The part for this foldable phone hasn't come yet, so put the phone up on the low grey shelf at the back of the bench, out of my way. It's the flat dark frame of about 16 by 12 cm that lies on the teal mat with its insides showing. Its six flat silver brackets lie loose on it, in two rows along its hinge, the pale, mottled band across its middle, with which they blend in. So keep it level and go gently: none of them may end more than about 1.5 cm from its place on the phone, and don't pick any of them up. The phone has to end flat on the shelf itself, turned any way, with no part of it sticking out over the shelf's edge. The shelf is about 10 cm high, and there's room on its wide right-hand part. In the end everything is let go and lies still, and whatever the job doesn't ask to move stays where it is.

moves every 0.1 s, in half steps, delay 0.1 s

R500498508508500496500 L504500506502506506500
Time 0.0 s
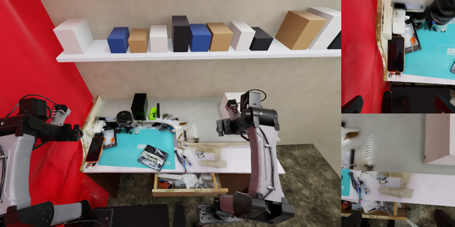C548 R565637347497588547600500507092 L388637339497588548600500505092

R499496516513500489500 L507500512505510512500
R487498519523498483493 L523508519507522516489
R477490515533496476493 L537514522507530520489
R460492504541494472491 L557522525509542524486
R450494501546494467495 L572522528512550527492
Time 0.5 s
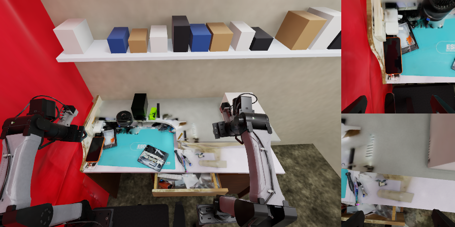C548 R559642347500585552599492514084 L395641342500588547599505491078

R440504497546492467492 L584532531510556528488
R438508497546492469495 L588540535506558528492
R436508498547490471492 L590544535505558526488
R432506498547490473495 L590546533505560526492
R428504498549488475492 L592550533503560526488
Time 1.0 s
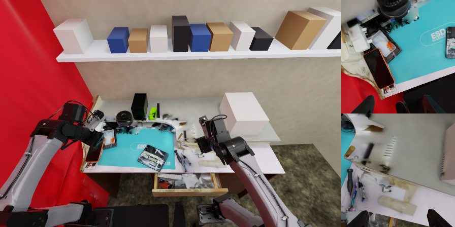C548 R540652341502574567590469531072 L415651345506589546587518453059

R424504498549488477495 L594550533503560526492
R422504498549486479492 L594548533503562526488
R418502496549486483495 L594546533505562524492
R414502497547484485492 L594544531505562524488
R410504495545482486495 L598544529505562524492
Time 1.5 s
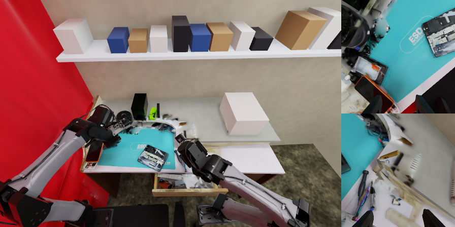C548 R520662335495559580574448543061 L435662349512591541558527423040

R406508495545480484492 L598546527503564526488
R403508491545478484495 L598546527503564524492
R401508489545478484492 L596540529505564524488
R401504487543478484495 L598536529505564522492
R403504487543480486493 L594538525503566524488
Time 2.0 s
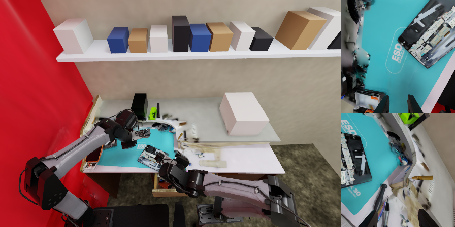C548 R500673330484546587552428547050 L454674352513594532519529406021

R405502487543480486495 L591542519499566524492
R411502487541484486500 L589546517499566524491
R415500487541488486500 L591546517499564524494
R417494491539494488500 L594544525503560520490
R421492492539498488500 L596542533509554516494
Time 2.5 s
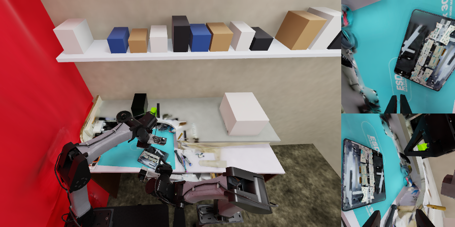C548 R482682325474532591529413539046 L473685356513596526478528407000

R420482494540502492500 L584548533513542511500
R412470495540504496500 L574554536516532505500
R408466495538504500500 L556552533518520499500
R413470493534504498500 L546548534522512495500
R430480494528504498500 L525542523518506495500
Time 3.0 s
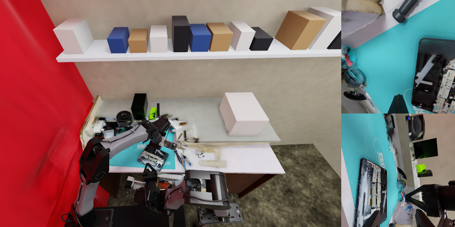C548 R465688323472517594514403522045 L486695362516594530461534415000

R442488493522504499500 L510548507512504499500
R460496494514504499500 L500540496504502502500
R472504494508504502500 L493530488498502504500
R484498497504504504500 L495516490
R490492497504506506500 L498510492
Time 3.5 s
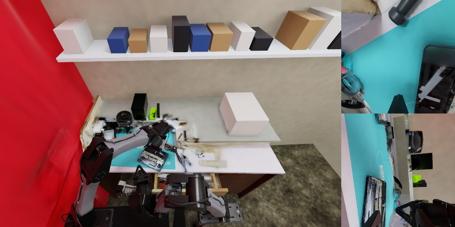C548 R457691322471512595508401515045 L486701362516593532461536415000

R494488498502506506500 L500508494
R494486498502506508500 L500508494
R496488498502506508500 L500506494
R496488498502506506500 L500508494
R496488498502506506500 L500508494
R496488498502506506500 L500506494
R496488498502506506500 L500506494
R496490498502506506500 L500506494
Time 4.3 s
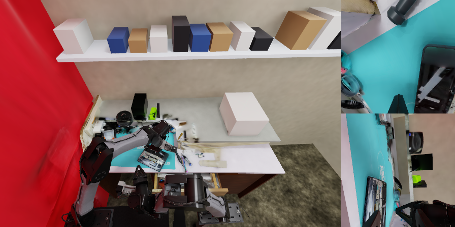C548 R457690322472511595509401514045 L486701362516593533461536415000

R496492498502504506500 L500506492
L500508494
L500506494
L500506494
L500506494
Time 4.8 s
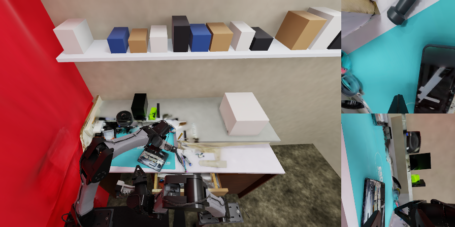C548 R456689322473510596511401513045 L486701362516593533461536415000

R500502498 L504514500500502500500
R498502498 L510522503504500500500
R498510500502502500500 L512530507506500498500
R496516500504502498500 L512540507506500496500
R496522500504504496500 L510548505
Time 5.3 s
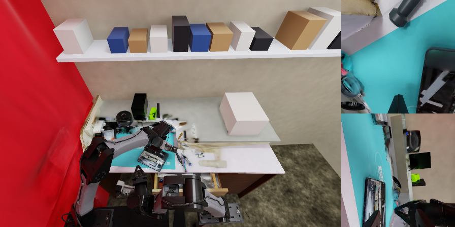C548 R456691322474509596511401512045 L487703363518592535461539416000

R498524500504502496500 L508554504504498498500
R496520500504502496500 L508534504506496496500
R498520500506502496500 L506516504508494494500
R496522500506502496500 L496508498508492494500
R496522498504502496500 L486508493506490496500
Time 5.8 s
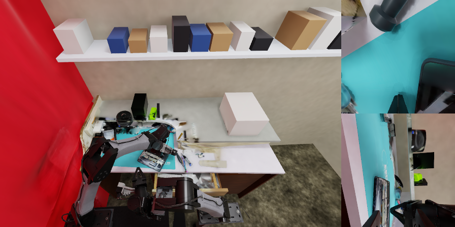C548 R456697322475507597506401509045 L486710362519591536462541417000

R496520498504502496500 L473500487504488496500
R496520498504502498500 L461500480500486498500
R496522500504502496500 L449500477498484502500
R498526500504502494500 L443500475496484504500
R498524500504502494500 L442500473496484504500
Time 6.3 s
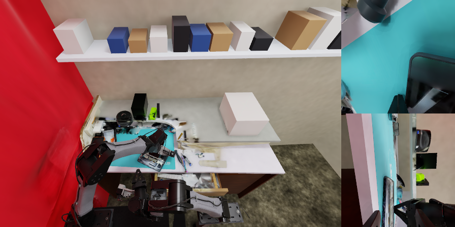C548 R455702322477506597503400507045 L483710360520589540466545417000

R498524500506502496500 L442500471494486502500
R498524500504502496500 L442500471494486502500
R498524498504502496500 L442500471494486502500
R498516498 L442502473494484502500
R498510498 L440502473494484502500
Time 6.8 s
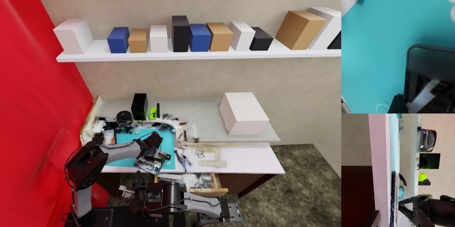C548 R454708322479504598500400504045 L476710354519590540469544416000

R500506500 L440502473496484504500
L438502471494484504500
L436506465490486509500
L432508460487486513500
R500504500 L451492477490488509500
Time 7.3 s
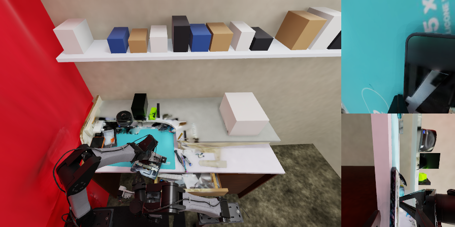C548 R454708322479504598500400504045 L469710350517590540472543414000

R500504500 L466476494492490506500
L478488495494494506500
L488500493496500506500
L492500494496500506500
L490500495496500506500
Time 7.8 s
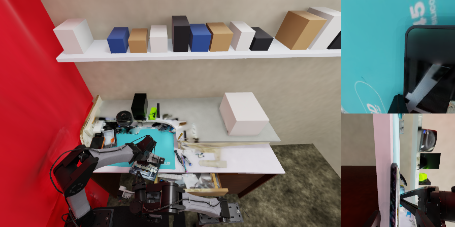C548 R455708322479504598500400504045 L467710348514591538472541413000

L488500495496498506500
L488500497496498504500
L488500497496498504500
L488500497496498504500
L488500495496498506500
L488500495496498506500
L490500495
L488500497
L488500497496498504500
L490500497
L492500494
L492500494
L492500494
L492500494
L492500494
L492500494
L492500494
L494500494
L494500496
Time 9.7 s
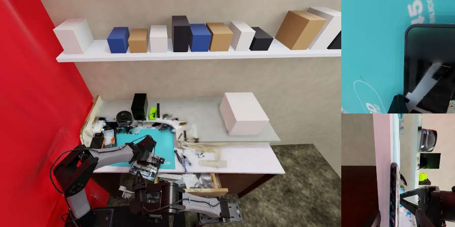C548 R455708322479504598500400504045 L467710348513592538472540413000

L496500498
L496500498
L496500498
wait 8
R500500500500500498491 L507488514504500500500
R500502500500500498491 L518476527506500496500
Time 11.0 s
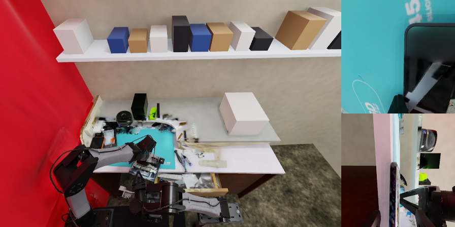C548 R455708322479504598500400504042 L466711348513592537472539412000

R500502500500500496478 L524446543510500493500
R500504498500500496482 L533420560515500487500
R500502498500500496477 L525400557515500489500
R498500496500500498486 L513392545512502491500
R498490496500500498487 L471400516506500496500
